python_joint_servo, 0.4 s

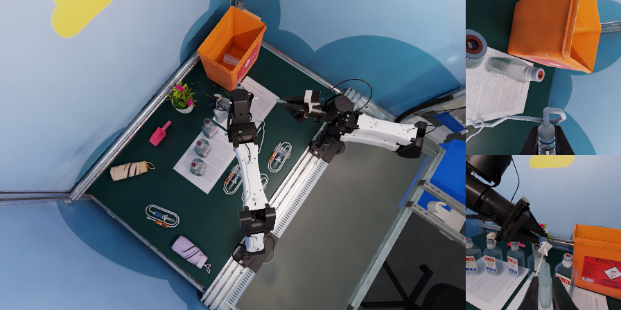R joints 17 25 12 18 -7 -1, 254 -207 256, 92 39 8, 39 -92 2, 11. L joints -45 120 114 -30 10 -78, 398 -138 240, 44 -68 -58, 23 -54 81, 17. Camera 211 167 941, 11 -14 -98, -80 -60 0
right.servo_j([0.290, 0.437, 0.213, 0.309, -0.120, -0.016])
right.gripper.move(0.011)
left.servo_j([-0.784, 2.096, 1.990, -0.520, 0.170, -1.357])
left.gripper.move(0.017)

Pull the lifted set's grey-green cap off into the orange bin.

right.servo_j([0.109, 0.557, 0.244, 0.308, -0.307, -0.019])
right.gripper.move(0.004)
left.servo_j([-0.784, 2.112, 2.016, -0.490, 0.163, -1.246])
left.gripper.move(0.000)
